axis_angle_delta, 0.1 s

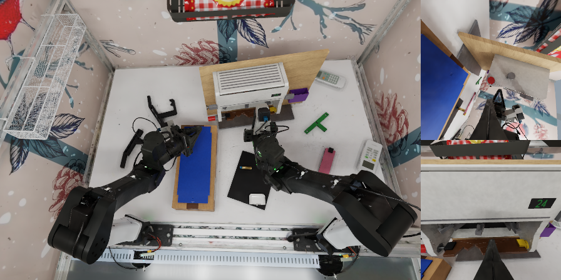R 384 -81 178, 99 12 -11, 11 -99 -2, 0. L 344 113 142, 69 -68 -23, 33 2 94, 0. Camera 0 5 853, 39 8 -92, 3 -100 -8

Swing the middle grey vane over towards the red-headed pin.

right position: 2.0 0.3 0.2; rotation: -0.36 -0.30 0.88 2.3
left position: 1.3 -0.8 0.2; rotation: -0.81 0.17 0.56 2.2
